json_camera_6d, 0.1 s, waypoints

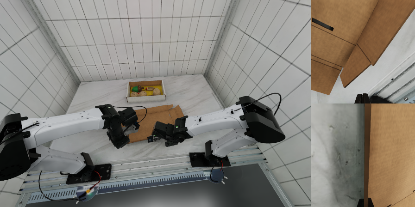R 62 183 694, -12 23 97, -20 -96 20, 2. L -178 209 617, -4 68 73, 66 57 -49, 0. Camera 675, 0 -66 -75
{"right": {"position": [0.062, 0.183, 0.694], "rotation": [-0.973, 0.163, -0.164, -0.195, -0.959, 0.205], "gripper": 0.002}, "left": {"position": [-0.178, 0.209, 0.617], "rotation": [0.749, -0.463, 0.474, 0.661, 0.569, -0.490], "gripper": 0.000}}

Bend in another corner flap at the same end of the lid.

{"right": {"position": [0.066, 0.188, 0.693], "rotation": [-0.963, 0.215, -0.162, -0.249, -0.942, 0.224], "gripper": 0.000}, "left": {"position": [-0.168, 0.230, 0.611], "rotation": [0.622, -0.583, 0.522, 0.783, 0.474, -0.404], "gripper": 0.000}}
